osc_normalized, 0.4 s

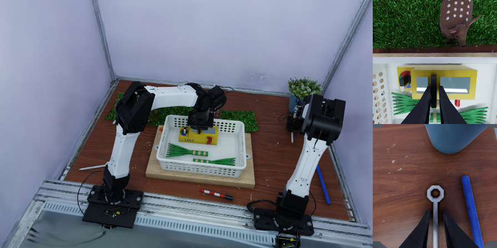R 469 -408 14, 51 -5 -86, -13 -99 -1, 28. L 316 26 107, 34 1 -94, 2 -100 0, 17. Camera -440 -13 882, 70 9 -71, 15 -99 1

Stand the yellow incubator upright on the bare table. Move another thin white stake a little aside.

[0.003, 0.002, -0.005, -0.003, 0.006, 0.008, 1.00, 0.001, 0.005, 0.000, 0.005, 0.000, 0.001, 1.00]
